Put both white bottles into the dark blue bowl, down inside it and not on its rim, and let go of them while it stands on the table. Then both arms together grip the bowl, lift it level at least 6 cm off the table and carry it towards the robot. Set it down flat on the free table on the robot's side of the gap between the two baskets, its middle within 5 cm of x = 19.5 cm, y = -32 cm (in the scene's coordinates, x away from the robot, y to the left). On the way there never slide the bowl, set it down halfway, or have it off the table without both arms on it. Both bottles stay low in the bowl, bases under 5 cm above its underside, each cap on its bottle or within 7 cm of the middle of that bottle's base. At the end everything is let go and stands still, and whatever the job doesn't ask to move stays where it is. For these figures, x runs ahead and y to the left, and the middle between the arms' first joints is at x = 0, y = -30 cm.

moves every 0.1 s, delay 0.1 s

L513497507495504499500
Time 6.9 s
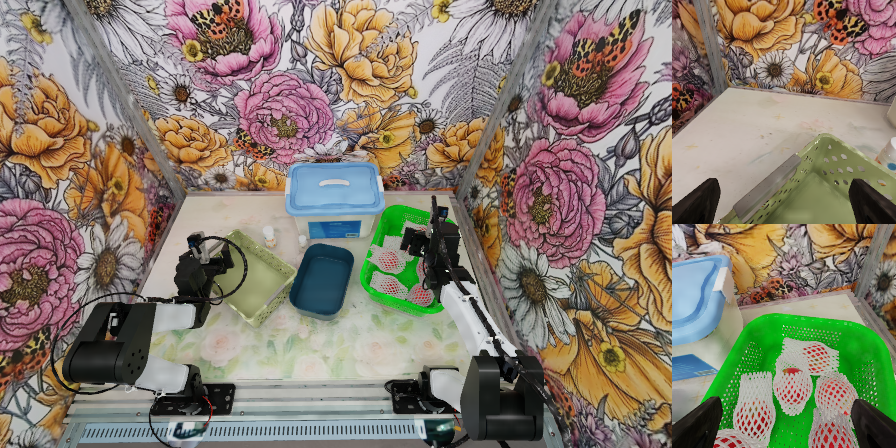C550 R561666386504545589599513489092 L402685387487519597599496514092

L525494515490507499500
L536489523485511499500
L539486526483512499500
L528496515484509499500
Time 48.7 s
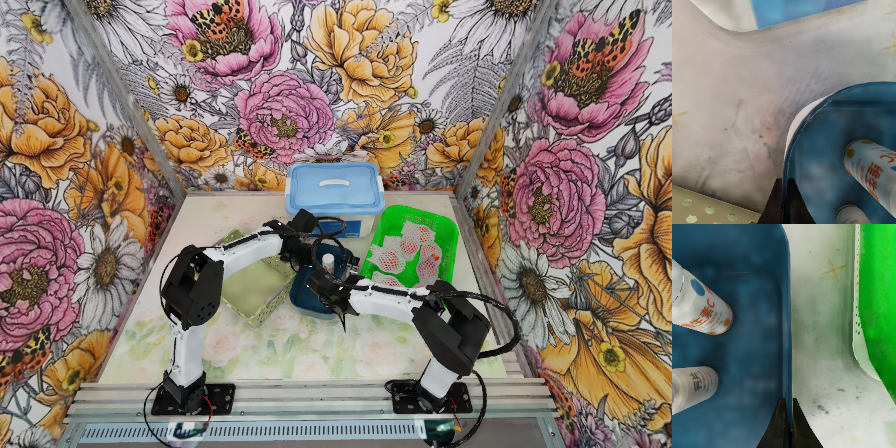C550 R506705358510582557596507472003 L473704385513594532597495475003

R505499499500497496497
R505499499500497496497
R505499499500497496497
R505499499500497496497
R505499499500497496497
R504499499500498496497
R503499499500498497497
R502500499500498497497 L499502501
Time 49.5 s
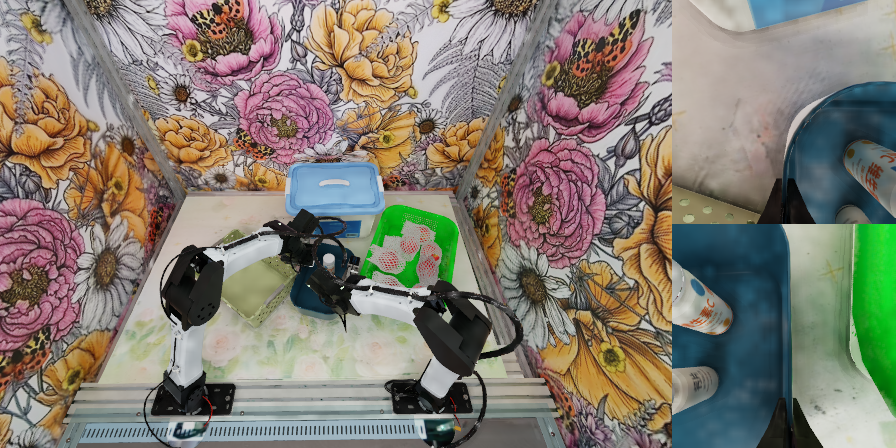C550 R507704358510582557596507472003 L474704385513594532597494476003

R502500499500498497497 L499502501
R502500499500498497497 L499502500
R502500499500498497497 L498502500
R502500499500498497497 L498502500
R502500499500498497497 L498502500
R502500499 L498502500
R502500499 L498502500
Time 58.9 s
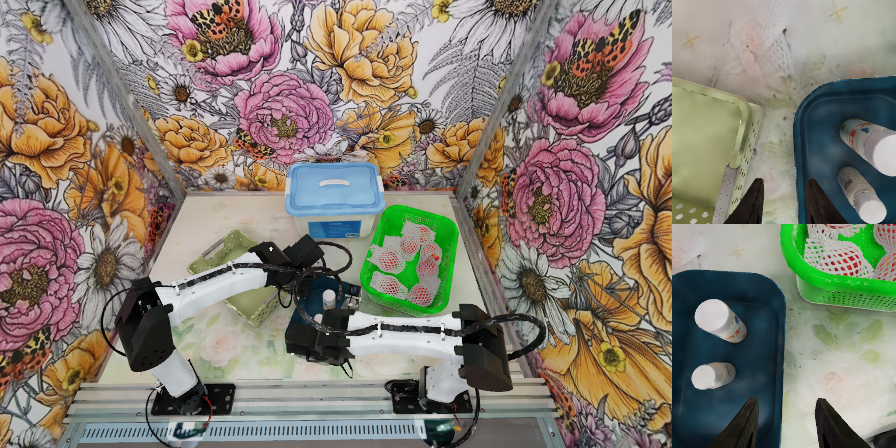C550 R507684325518579558596498472041 L471688354506594535593508463031

R495503497499506507500 L510486498496496487500
R495503497499506507500 L510486498496496487500
R496503497499506506500 L510485498496495487500
R496503497499506506500 L510485498496496487500
R496503497499506506500 L510487498497496488500
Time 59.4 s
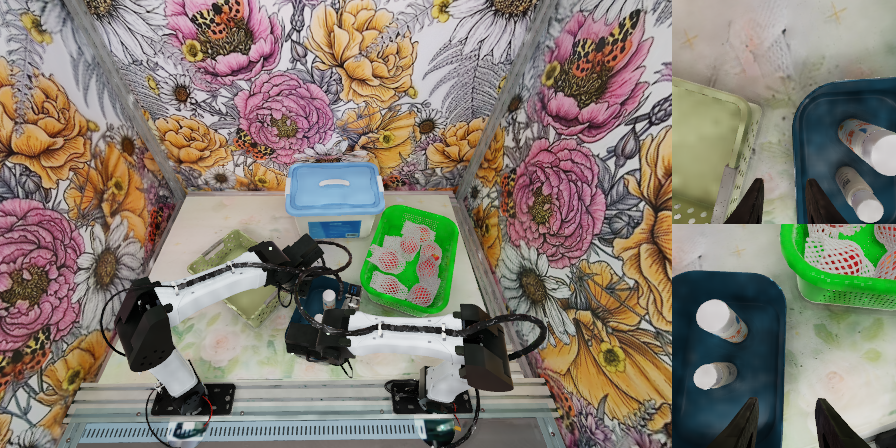C550 R507684325518579558596499472041 L472687355508594535593505464031

R496503497499506506500 L509489497497497489500
R496503497499506506500 L509491497497497490500
R496503497499505506500 L509491497497497490500
R496503497499505506500 L509491497497498490500
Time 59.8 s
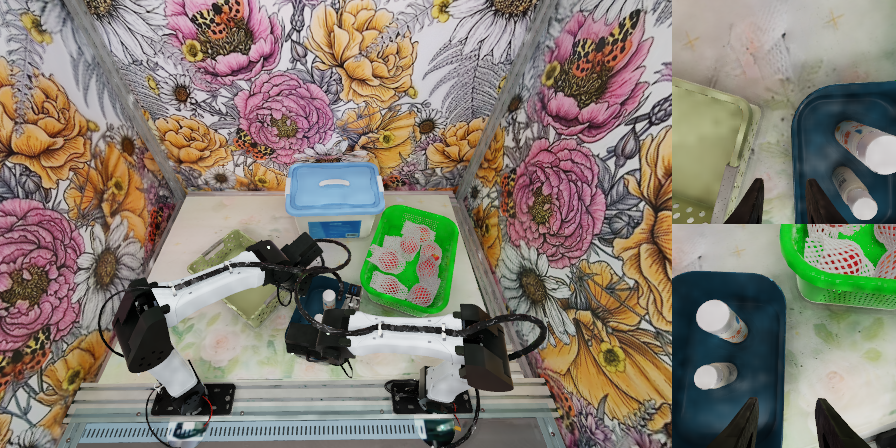C550 R507684325518579558596499471041 L472687355508593535594505465031

R496503497499505506500 L509492497497498490500
R496503497499505506500 L509492497497498490500
R496503497499505506500 L509492497496498490500
R496502498499505505500 L509492497496498491500
R497502498499504504500 L509492497497498491500
R499501499500502502500 L509492497497498491500
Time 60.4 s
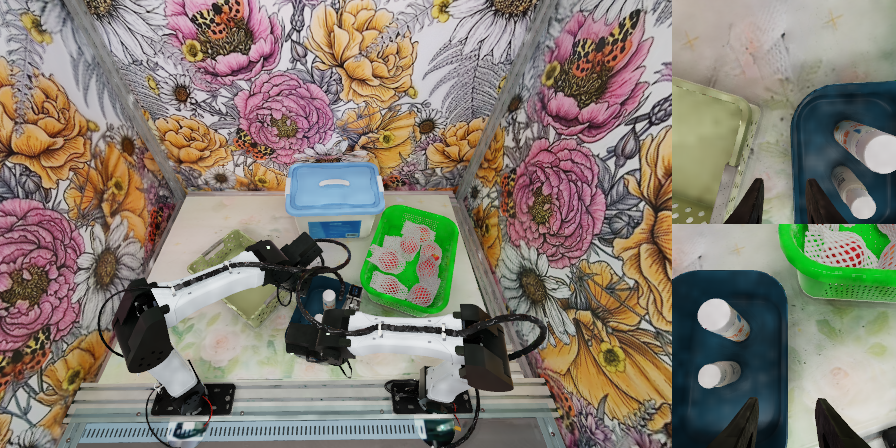C550 R506685325517581557595503468041 L472687355509593535594504465031

L509492497497498491500
L509492497497498491500
L509492497497498491500
L509492497497498491500
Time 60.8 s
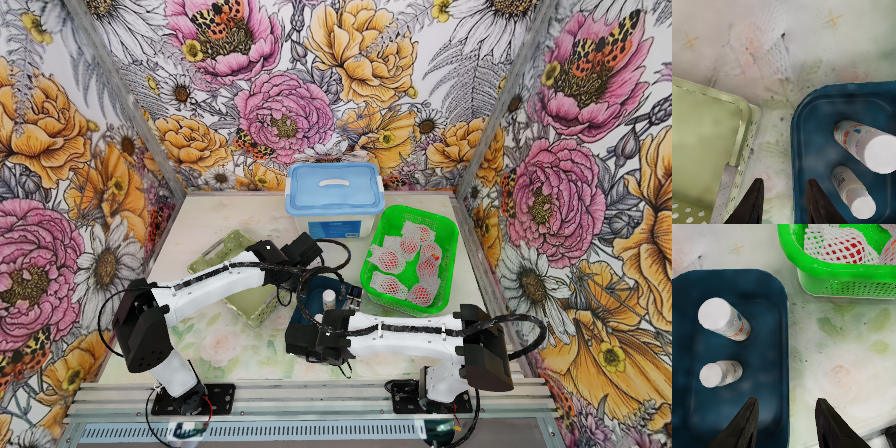C550 R506685325516581557595503468041 L472687354509593534594504465031

L508492498497498491500
L507493499498498493500
L505496500499499495500
L504498500499500497500
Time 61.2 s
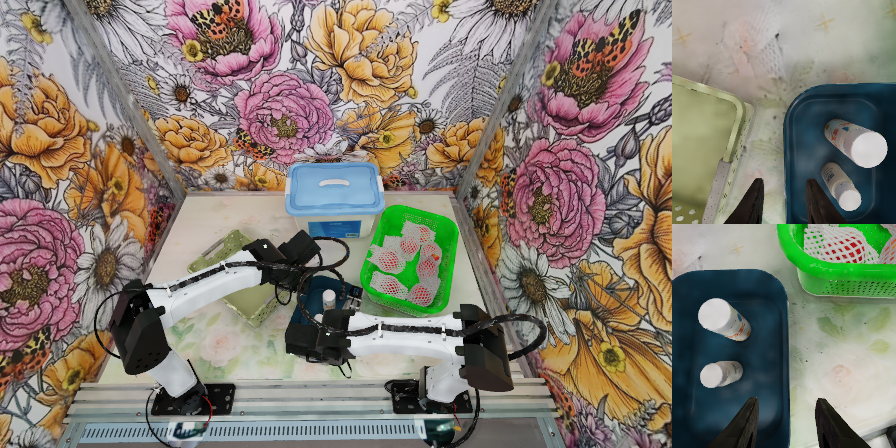C550 R506685325516581557594504467041 L473685354514594533594498467031

L504499500
L503499500
L503499501
L503499501
L503499501
L503499501
L503499501
L502499501
